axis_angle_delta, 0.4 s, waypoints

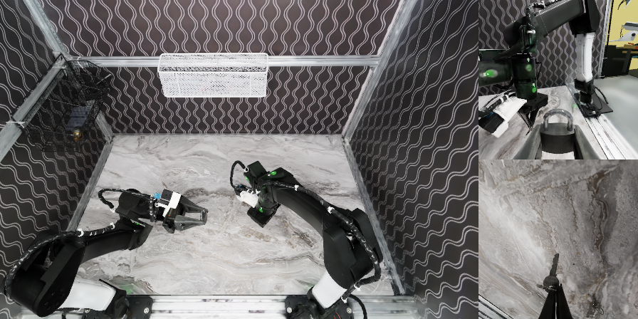R 259 -136 103, 5 9 -99, 76 -65 -2, 2. L 195 43 246, -18 -98 6, -98 17 -6, 32. Camera -121 -66 892, 63 0 -78, 0 -100 0

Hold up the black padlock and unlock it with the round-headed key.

right position: 0.1 -0.1 -0.4; rotation: -0.07 0.07 -1.00 3.3; gripper: 0.0
left rotation: -0.08 0.05 -1.00 0.2; gripper: 0.0
